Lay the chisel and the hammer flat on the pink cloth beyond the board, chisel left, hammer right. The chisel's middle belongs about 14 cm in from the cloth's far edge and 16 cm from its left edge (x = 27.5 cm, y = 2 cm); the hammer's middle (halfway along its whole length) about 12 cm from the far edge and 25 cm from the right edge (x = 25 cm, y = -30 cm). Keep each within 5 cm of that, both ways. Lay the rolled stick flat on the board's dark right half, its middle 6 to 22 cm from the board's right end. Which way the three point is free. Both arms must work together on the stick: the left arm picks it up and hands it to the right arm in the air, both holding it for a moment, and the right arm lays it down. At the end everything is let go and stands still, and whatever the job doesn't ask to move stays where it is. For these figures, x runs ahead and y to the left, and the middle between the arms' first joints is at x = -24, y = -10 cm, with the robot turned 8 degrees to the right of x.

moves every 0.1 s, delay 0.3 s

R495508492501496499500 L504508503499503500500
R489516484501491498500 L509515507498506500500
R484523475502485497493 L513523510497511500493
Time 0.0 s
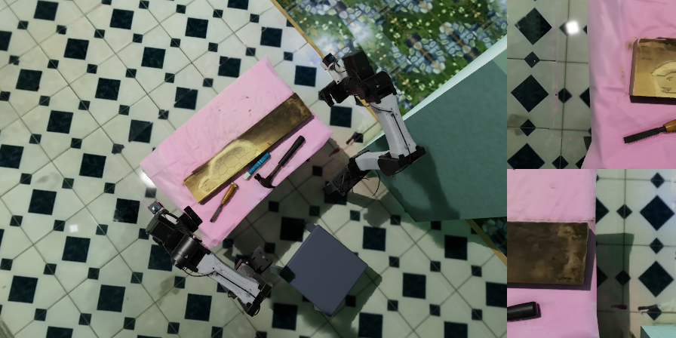C579 R568782381468587537576500565095 L439782266469589534574500567095

R481523472505481497493 L516523512497515502493
R486514481506485498495 L512514509499513503500
R486513483506483498494 L511512509500514504500
R485514485507482497495 L511513510499516503500
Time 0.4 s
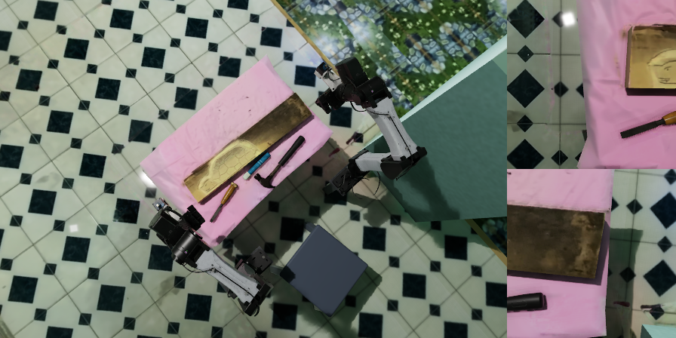C579 R564788376467589532569500573091 L442788268474591533578500562090

R483520479506477496492 L514517512498519503492
R483520477506476495495 L515519513498521502492
R484517480507475496492 L515518513498521502491
R484517480507475496495 L515517513499522501495
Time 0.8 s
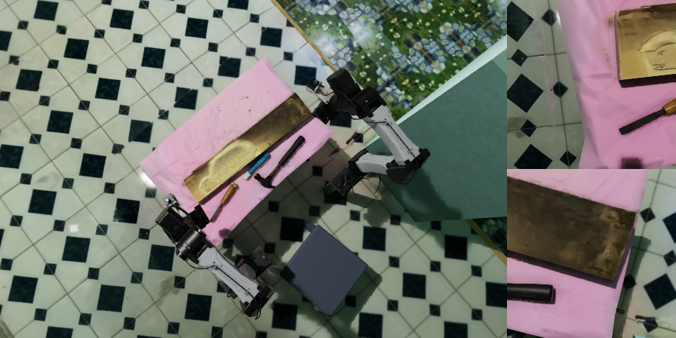C579 R559795368463589528554496584082 L445795271478592533586502551086

R485517480507475496492 L515515513499522501493
R485517480507474496495 L516516513499522500495
R486517480507474496492 L516518513498522500493
R486517481507474496494 L516520512498522499500
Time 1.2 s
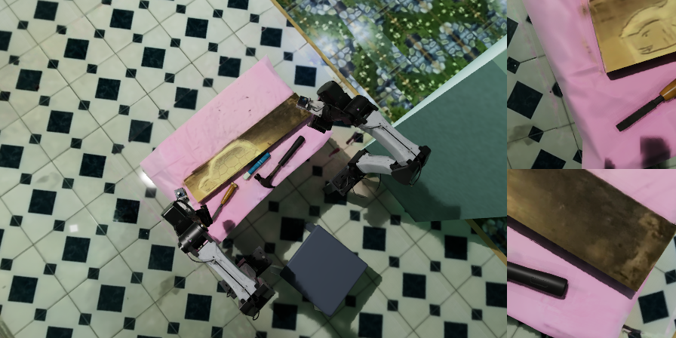C579 R554802361462590521531490595073 L449802274483593532594505534075

R486517480506474496492 L516521512497522499494
R486517480506474496495 L516522512497522498500
R486519480506474496493 L516521513497523498494
R485521479505474495495 L516522512497522498500
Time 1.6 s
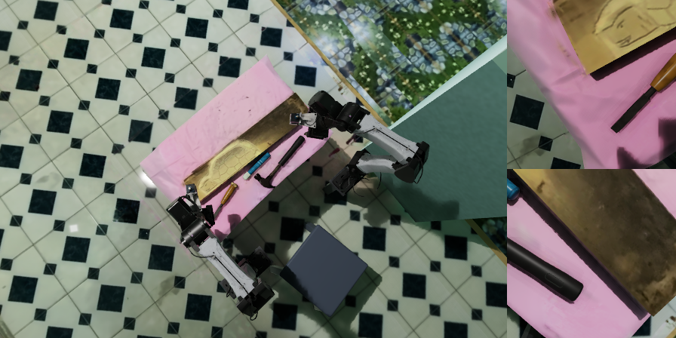C579 R550809354462591516505485599063 L453807276489594531599507515067

R485522479505474495493 L517522512497522498494
R484523478505474495500 L518523512496522498500
R485523477505474495494 L518523512496522498494
R484524477505474495500 L518524512496522498500
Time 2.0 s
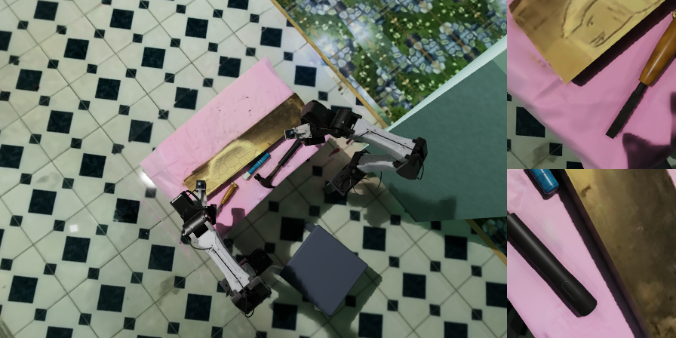C579 R546815348462592510479481596054 L457814279495596528600507495059

R484526476505475495494 L519526511496522497495
R483527475505475495500 L520527511496521497500
R482529473505476495500 L521529512496521497500
R482528474505478495500 L521529511497519497500
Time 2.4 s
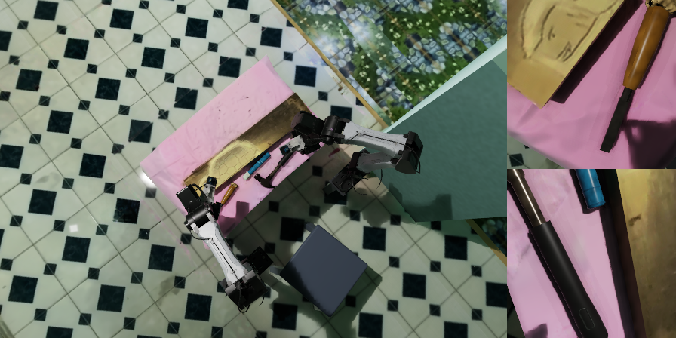C579 R541822340465593504453479586046 L461821283500597524596506474052

R485524479504482496500 L518524509498516498500
R488520483503488497500 L515521508499511498500
R491517486502492499500 L513517507499507498500
R493516486502495499500 L512516506499505498500
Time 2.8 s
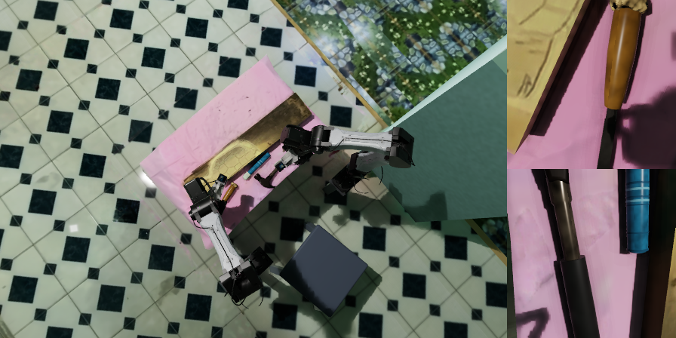C579 R535831332469595499433479571044 L466829286505598519590504456050

R495515488501496498500 L511514504499503497500
R496513490501498498500 L510512502499502497500
R497511493 L509511501498502497500
R499510493 L509510500498502497500
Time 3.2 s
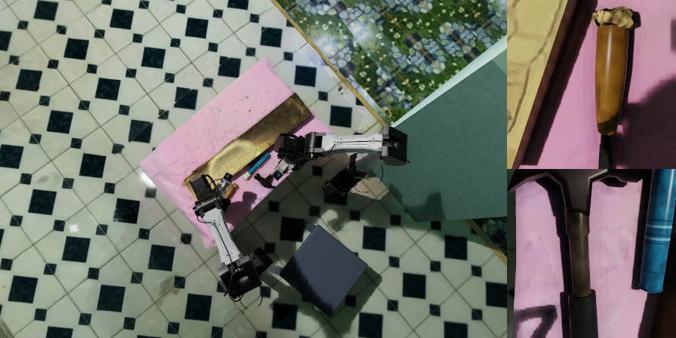C579 R531835327470595498427478564044 L469834289506598519586504450050

R499510493500500497500 L509510499498501497500
R500511493500499497500 L509510499498501497500
R500510493500499497500 L509510499497501497500
R502508495 L508508498497500497500
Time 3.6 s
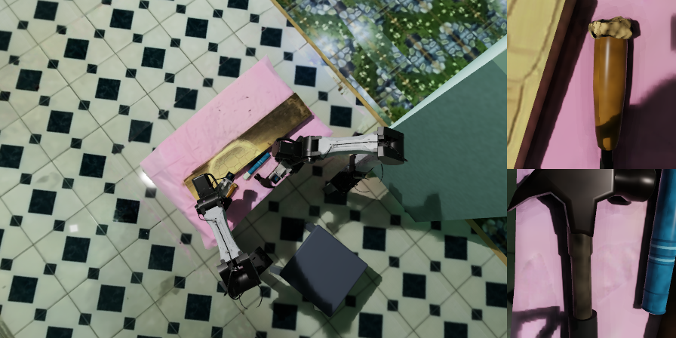C579 R529838325469595498426477563044 L470836291506598519585505448050

R503506497 L507507497497500497500
R504506498500501497500 L506505496497500497500
R505506498500501497500 L506505495497500497500
R505506498500501497500 L506505495497500497500
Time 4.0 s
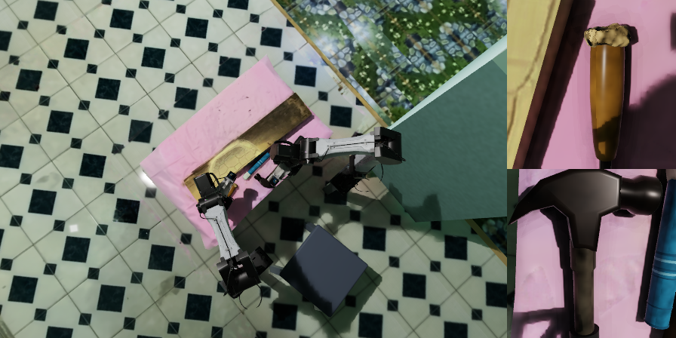C579 R528839323469595498425477562044 L471838291507598519585505447050

R506506498500500496500 L506505495497500497500
R505505498500500497500 L506504495497500497500
R504503499 L505503495498500497500
R504501500 L504501497
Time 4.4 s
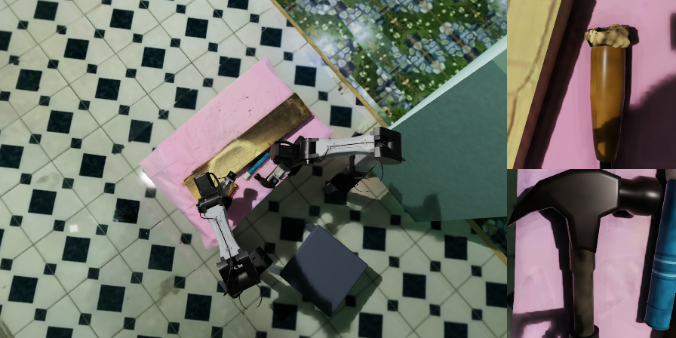C579 R528839323469595498425477562044 L471838291507598519585504447050

R503501500 L503501498
R502500500 L502500499
hold
hold
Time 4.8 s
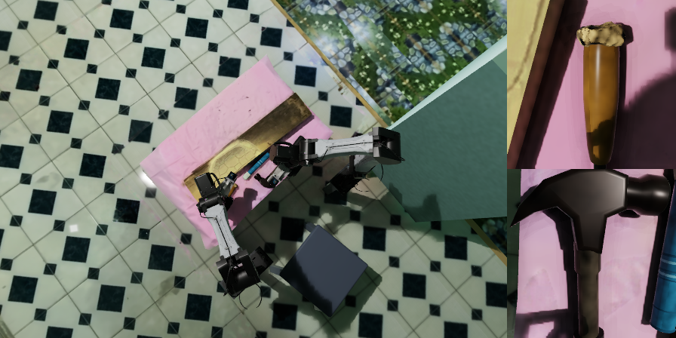C579 R528840323470595498425478562044 L472839291508598517585503447050

hold
hold
hold
R496507499 L502509503
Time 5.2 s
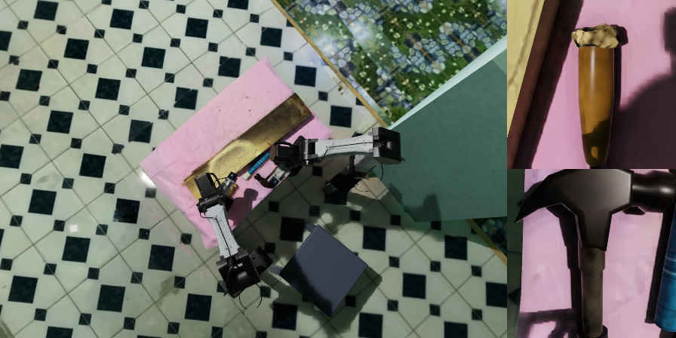C579 R529840323471596498425479562044 L472839291509598517585501447050

R493515498 L505518505501500502500
R492521498501500501500 L505524507
R492521499 L503523510502499503500
R490516500501500503500 L497518512503499503500
R489510501501500504500 L495512512504499504500
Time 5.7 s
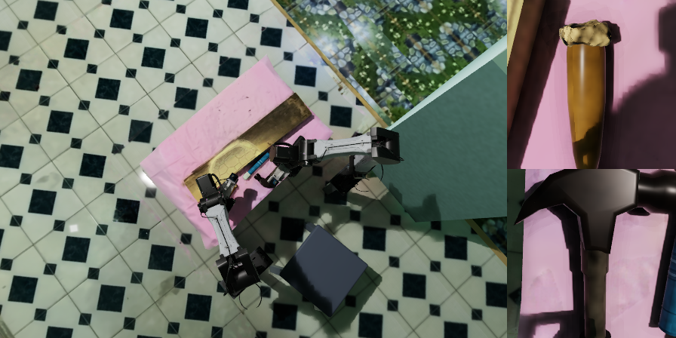C579 R529843322473596498424480562044 L474842289510598515585499447050

R489508501501500504500 L494510510503499504500
R492508501501500503500 L495508509503499504500
R493508501 L495509507502499503500
R494509501 L495509506502500503500
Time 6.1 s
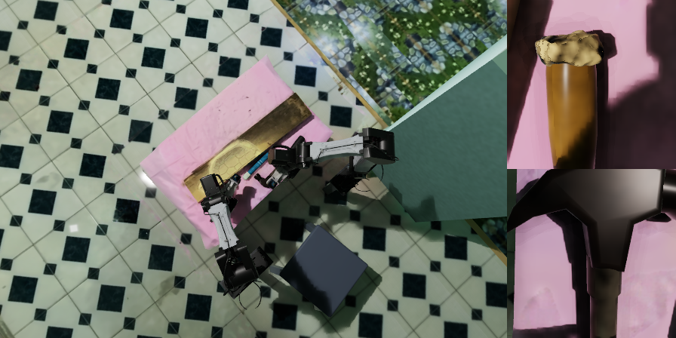C579 R528848322473596499424479562044 L476849290511598515585499447050

R494508501 L495508505502500503500
R495507501 L495506505502500503500
R496506501 L495505505502500503500
R496505501500500502492 L495503505501500503493
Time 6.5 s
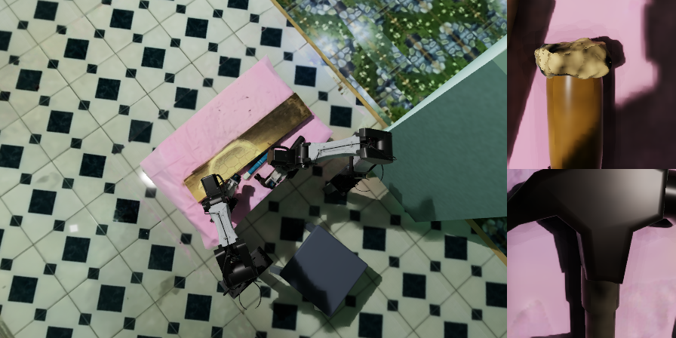C579 R527851323472596499425478562044 L476851291510598516585500447050

R497504501500500501492 L495502505501500503493
R497503501500500501489 L495501504501500503489
R497502501500500501493 L495500504501500503493
R497502501 L495500504501500503500
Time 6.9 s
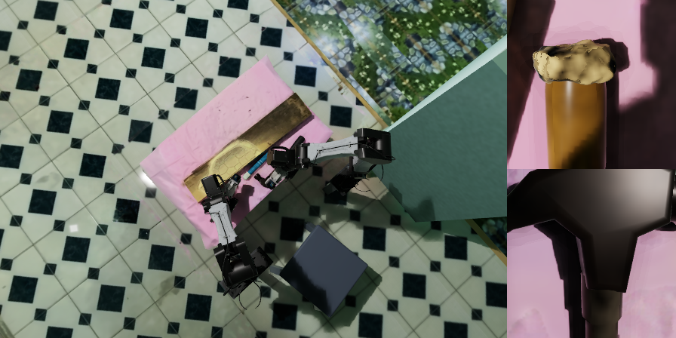C579 R527852323471596499425478562038 L476853291510598517585500447046

R497502501 L496500504501500503500
R498502500 L496500503501500503500
L497500502
R499501500500500501471 L498500501500500502463
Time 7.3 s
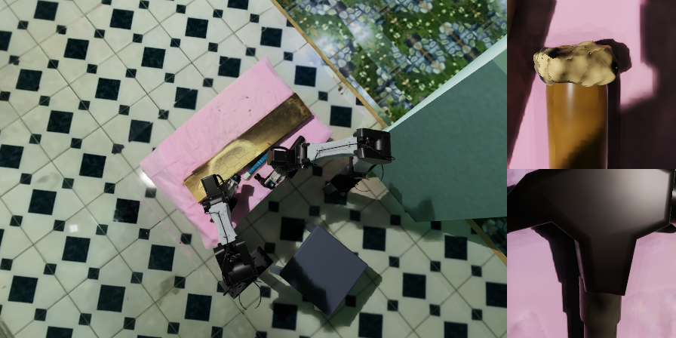C579 R526852323471596499425478562030 L475853292510598517585501447037

R499501501500500500471 L498500501500500501463
R500501500499500500486 L499500501500500500477
R501501499499500499486 L499500501500500500477
R501501499499500499486 L499500501500500500477
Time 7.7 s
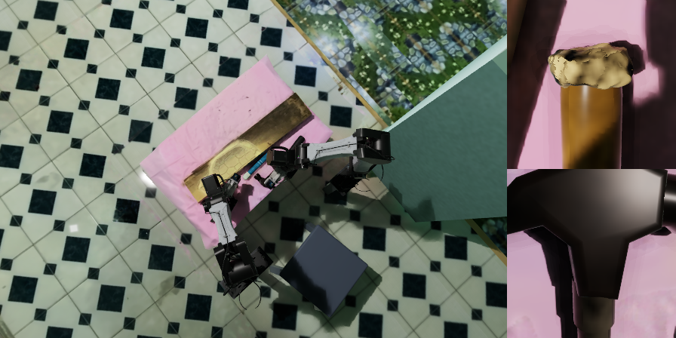C579 R526852323470595500425476562015 L475853292508598517585502447024

R501501499
hold
R501501498
R501501498
R501501498
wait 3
R492493499499500504490 L500491501
R484484498499500509490 L500482502501500501490
R485462497499500509490 L500466502
R486439497499500509490 L500452502
R483417502500500509490 L496444506
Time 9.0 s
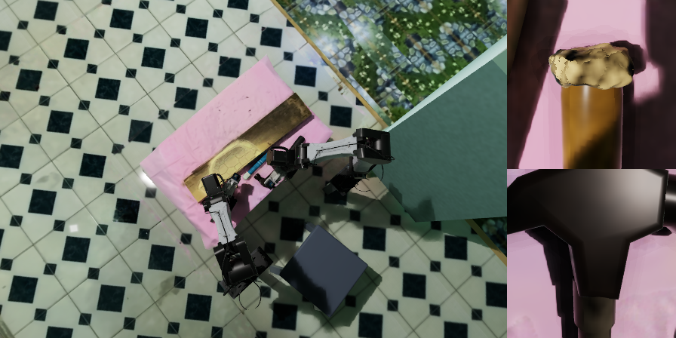C579 R526852323470595500425476562015 L475853292508598517585502447024

R480422502500500512490 L498456503
R479418506500500512490 L495459504
R480438516500500509490 L493472504
R477448526501500506490 L487476510500502498490
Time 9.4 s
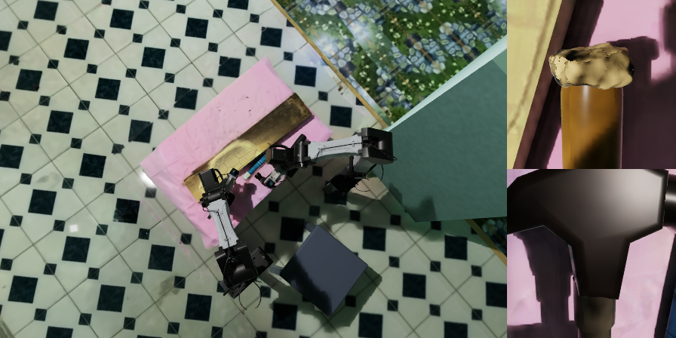C579 R525843323471596500425478562015 L473842296506598518585504447024

R468456534502500508490 L483484515
R473467526502498507490 L490492508499503498490
R472472524501497507490 L491493510499504498490
R470473526501497508490 L489492513500504498490
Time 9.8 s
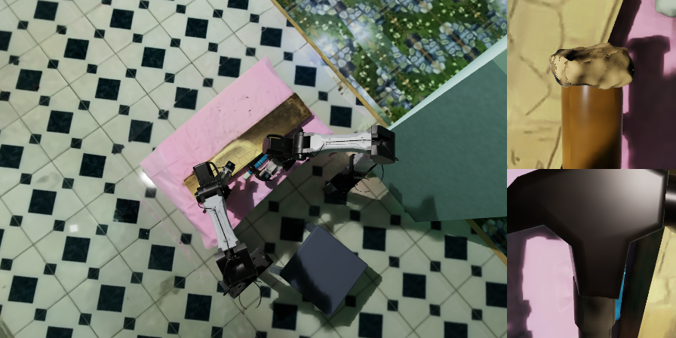C579 R519830328468595500427476564015 L468834301505598519585506448024

R462472532501498509490 L484492519501504498490
R466470527502498511490 L488493514502503498490
R466469527503498511490 L490493513502503498490
R466469528503497511490 L490492514501504497490
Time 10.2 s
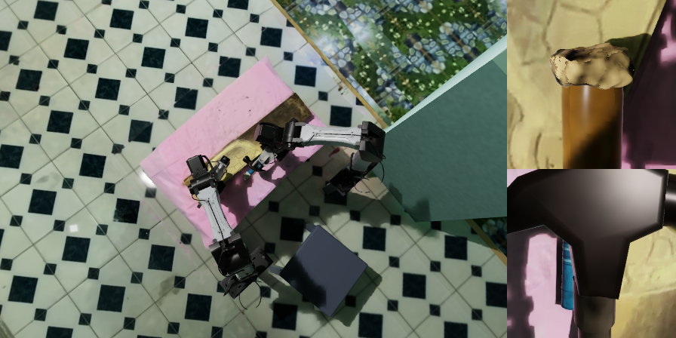C579 R514830336472596499426479564015 L463834306506598517584504446024

R460469533502498511490 L485491520501504497490
R467470526502498511490 L489492515502503497490
R469469529503499510490 L491493513501503497490
R469468528503498509490 L492493513501504496490
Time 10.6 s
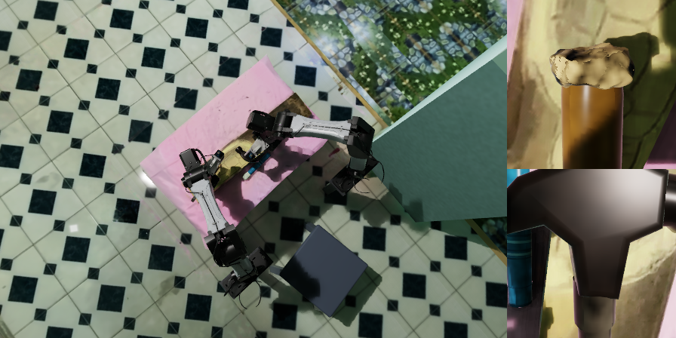C579 R506829346471596500427478565015 L458834311506598517583505444024

R462467534503498510490 L487492520501504496490
R468468526502498510490 L491493514502504497490
R471469528503499510490 L492493512501503496490
R472469528503499509490 L493493511500504496490
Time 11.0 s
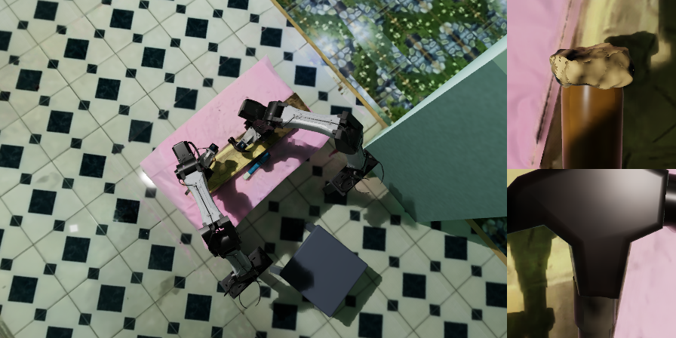C579 R499829355471596501428477565015 L452834318505598517582505443024

R465468533503498509490 L487492519501504496490
R471468526503498510490 L492494513501503496490
R474473527503498510490 L493499509500503495490
R476479526503498509490 L494502509500503495490
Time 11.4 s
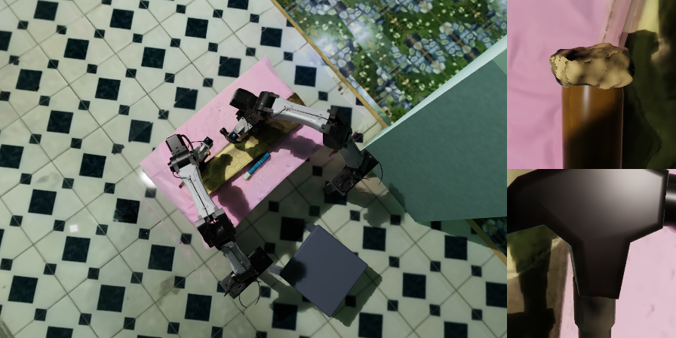C579 R491829364470595501429476566015 L446834324505598517581506441024

R468482530503498510490 L490504516501503495490
R473480524503498511490 L494502511501502496490
R481489517503498509490 L497507506500502495490
R486495511502498508490 L500511503500502495490
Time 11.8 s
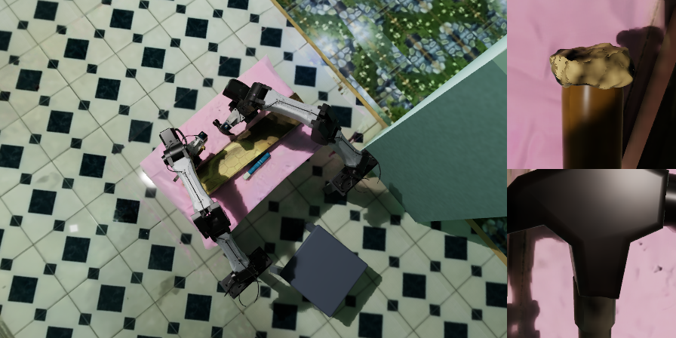C579 R484831373468595502429475566015 L441836330505598517580506440024

R481503512502498508490 L497515508501502496490
R481501510502498509490 L498511507502501496490
R483507510502498508490 L499514506502501496490
R484505509503499508490 L500515506503501497490
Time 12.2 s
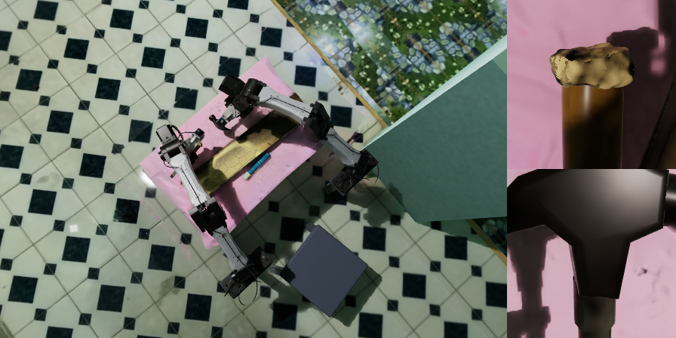C579 R480837378468595502429475566015 L438841333506599516579505439024

R485500508503499509490 L500515506504501497490
R486500507503499508490 L501518504503501497490
R490496505502499506490 L503515502502501496490
R492493505502499505490 L503510502502501497490
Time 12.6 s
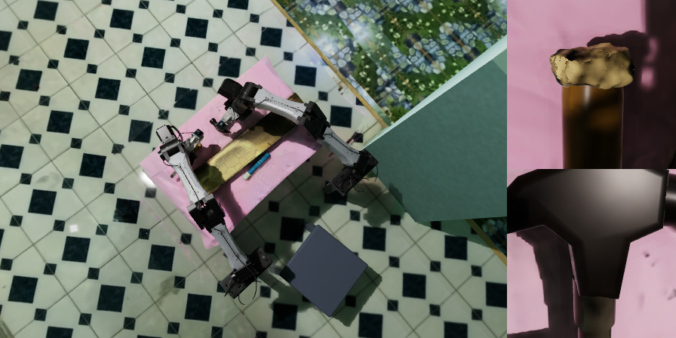C579 R480848379471596500428478566015 L436847335507599515579504439024

R494495504501499503490 L503504501502501497490
R497499502500499501490 L504502499502501496490
R497499503501499502526 L505501498501501496525
R497499503501499502526 L505500498501501496525
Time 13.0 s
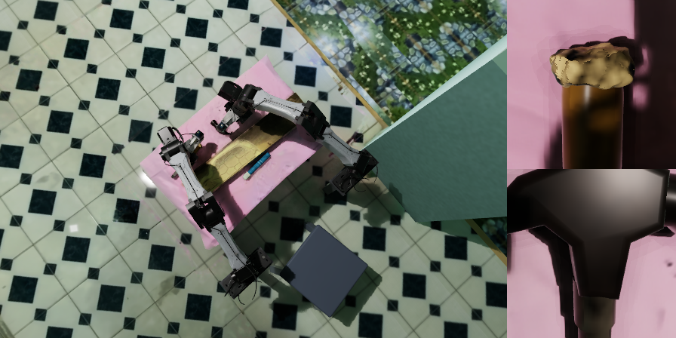C579 R480852379472596500428479566015 L436853335507599515579504439024

R497499503501499502521 L505500498500501497521
L505500497500501497500
L505500497500501497500
L505500497500501497500
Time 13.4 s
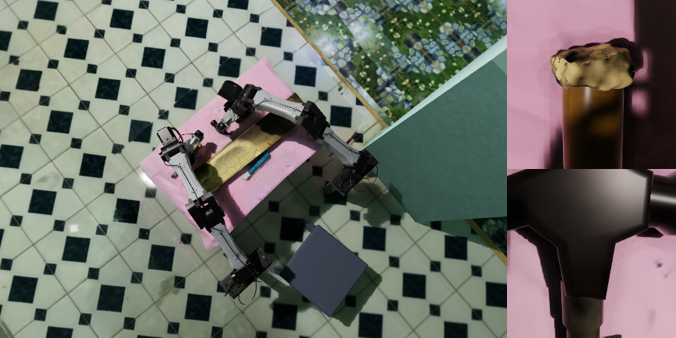C579 R479852380470595501428477566040 L436853336507598516579504439047

R504488500 L504487496501501497500
R507476500 L503474495
R511456500 L501453493503501500500
R515436500 L498433492505500502500
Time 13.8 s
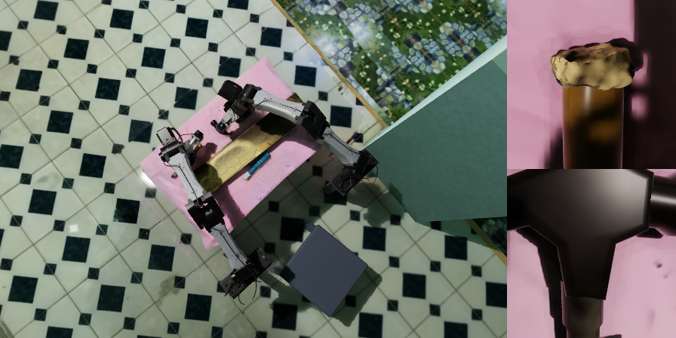C579 R479852380470595501428477566040 L436853336508598517579504439047

R520419499499502503500 L504420490507501503500
R516429498500502504500 L504430492507501504500
R523429493498502504500 L513428489507502503500
R527437489496503505500 L525445489505502502500
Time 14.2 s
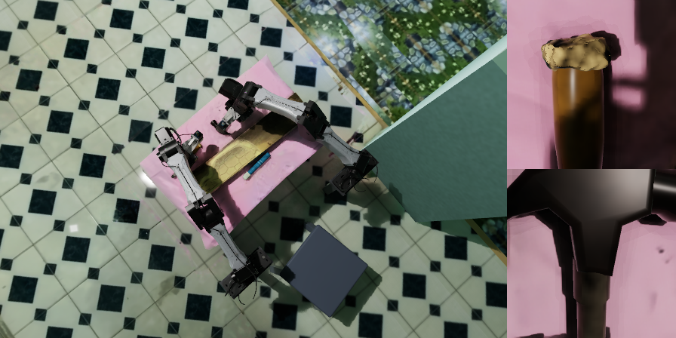C579 R482847380472596499427480566040 L436847334510598516579502438047

R532440486493504505500 L537459486503503500500
R534443486493505506500 L543469486503503500500
R534447485492507507500 L545476492506503501494
R535454483491507507500 L543480497508502502494
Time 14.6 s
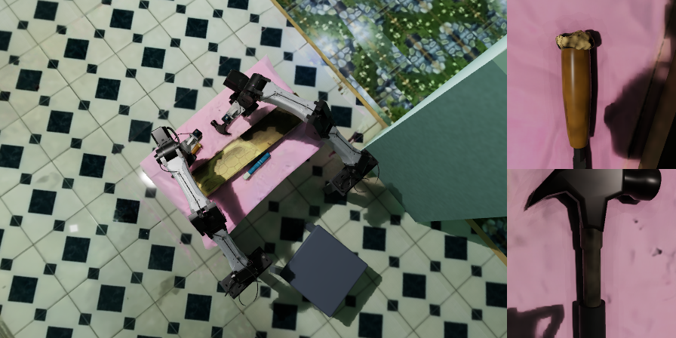C579 R488833379471596497429480567040 L439832330509598520578506438047

R534459481490507507500 L539482499510501503500
R533458482490508508507 L538482501512500503500
R532457482490508509507 L538482501513500503500
R531457483490508510500 L537482502513500503500
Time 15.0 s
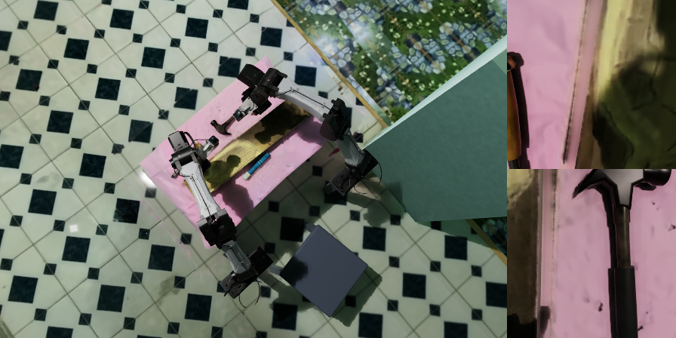C579 R499822375468594491433484573040 L455830323512598517574502433042

R532457482490508510500 L537485503513500503492
R534458481490508510500 L538488502513500503492
R534460479490507509500 L537491501513500503500
R535461478490507508500 L536493502513500503500
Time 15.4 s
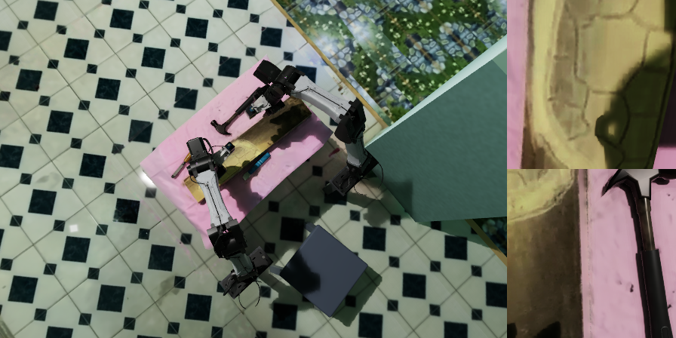C579 R510814372462591485440488579046 L468830320512597521572506431040

R534462478490506507500 L534494503513499503500
R534465478490506506500 L530496504512498503500
R525471481492504505500 L519492507511497503500
R523475481493503504500 L513492509510496504500
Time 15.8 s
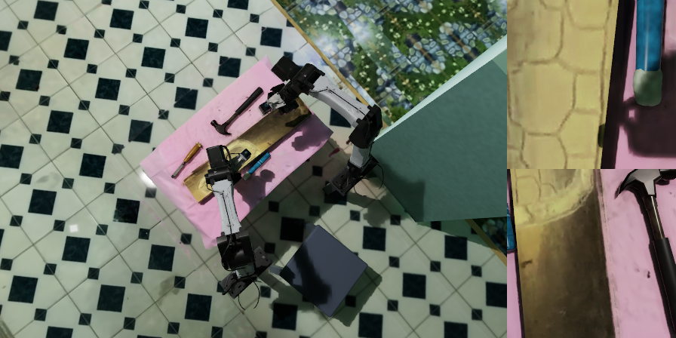C579 R520806368455587480446491584046 L482833316513596525569509428034

R520477482494502503500 L509492509509496504500
R521479483494502503500 L510493506508496504500
R519478484496502503500 L510492506507497503500
R517480484496501503500 L507490507508496503500
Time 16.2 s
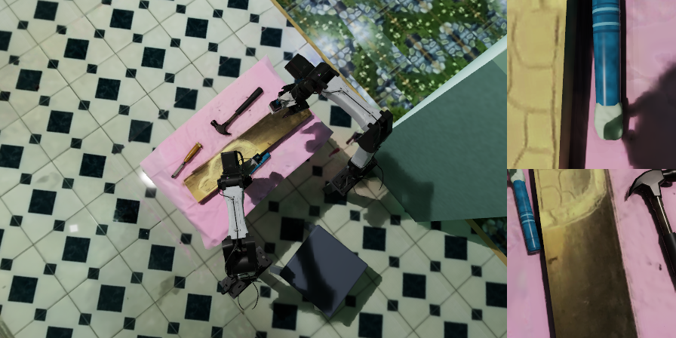C579 R527800365451584477450495587046 L491836314514595529567512427034

R514481485497500503500 L504489507508496503500
R513483487497500503500 L503489507507496503500
R513483487498500503500 L503489507507497503500
R513483487498500503500 L504489507507497503500
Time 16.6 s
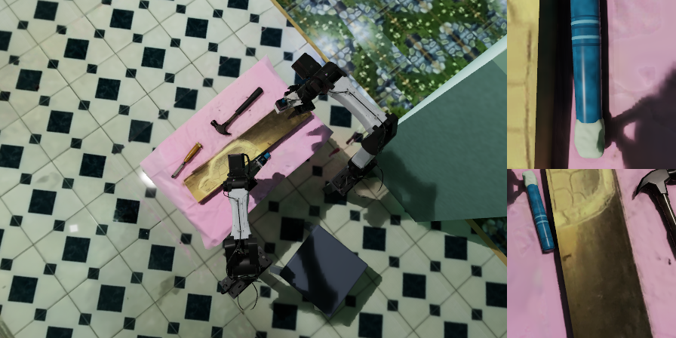C579 R531797364450583475453497588046 L496839313513595529567513427034

R513483487498500503500 L503490506507497503500
R510485488 L501487507507497503500
R508486489 L498485509507497503500
R506487489 L497484509507497503500
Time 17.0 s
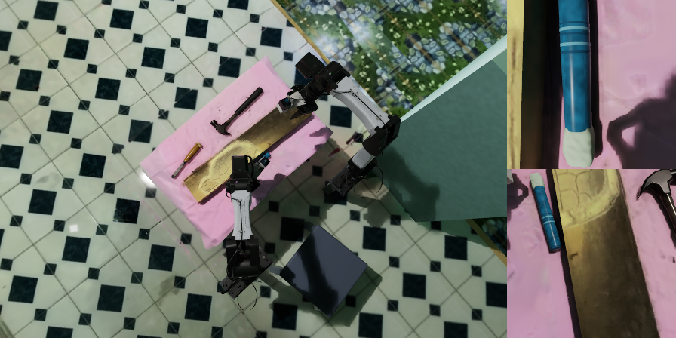C579 R533796363449582474453499588046 L498840312513595530568514427034

R506488490 L497485509506497503500
R506488490 L497485508506497503500
R506488490 L498487507506498502500
R505489492 L498490506504499501500
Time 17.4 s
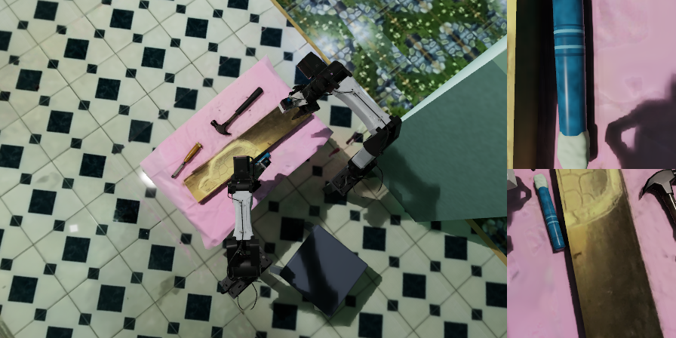C579 R534795362449582473453499588046 L498840312512594531568514428034

R503493494 L498495504
R501498498 L499499502
L500500502
L500499502
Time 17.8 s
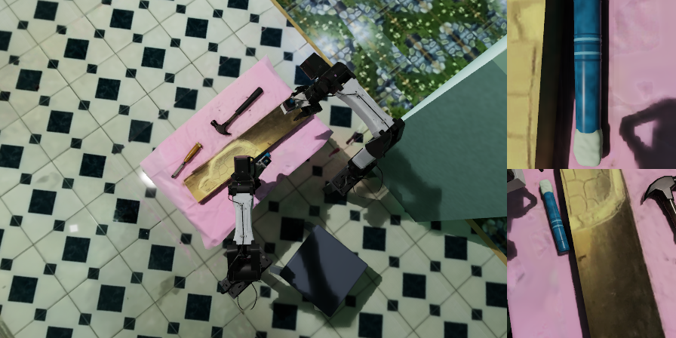C579 R536792360447581473453498588046 L498837314510593535569519430034

hold
hold
hold
L500503499
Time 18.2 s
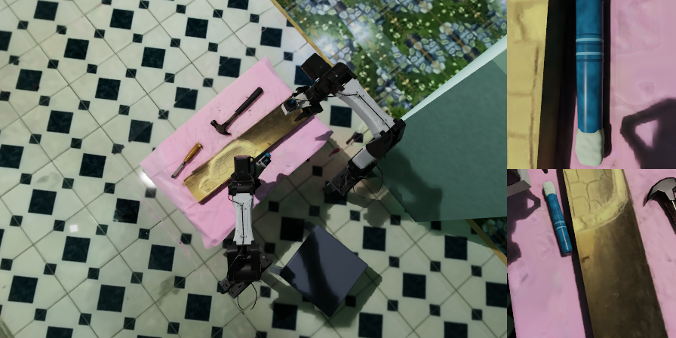C579 R536792359447580473453499588046 L498836314510593536569520430034

L500503499
L500503499
L500503499
L501503499
L501503499
L501502499
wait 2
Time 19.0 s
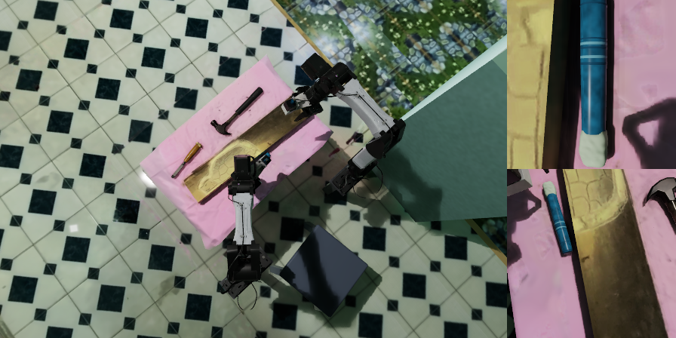C579 R536792359447580473453499588046 L498836315510593536569520430034

hold
L503510506
L506519512
L507527516
L507525517
L505520516504499500500
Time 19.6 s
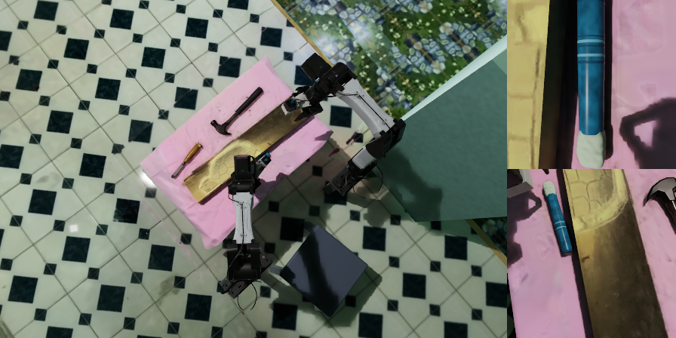C579 R536792359447580473453499588046 L498838315510593535569519430034

L502513512504499500500
L501513508503499501500
L500514504
L500516501
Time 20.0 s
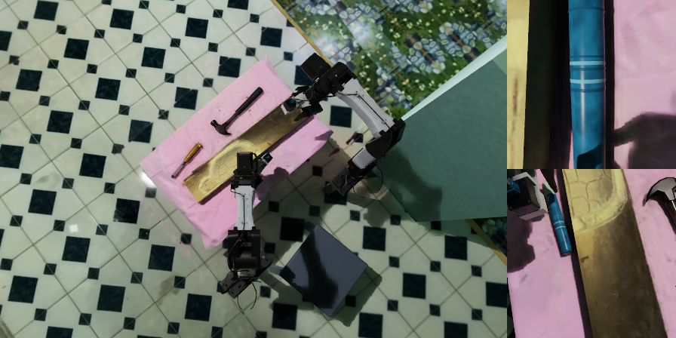C579 R536792360447580473453499588046 L500846319511593534568518429034

L499516500
L498515499
L498515499
L499515498
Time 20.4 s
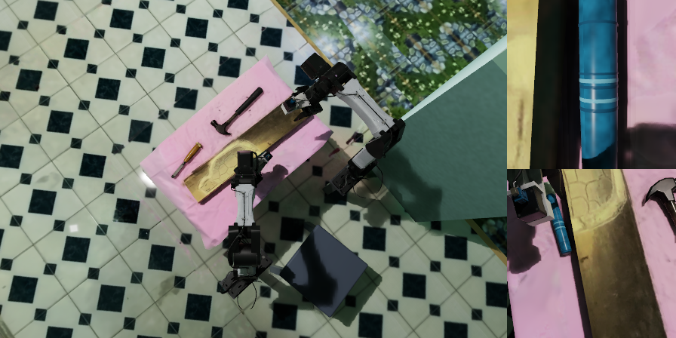C579 R536792360447580473453499588046 L500848321511593536568519429034

L498513497
L499510497
L499507497
L498506497
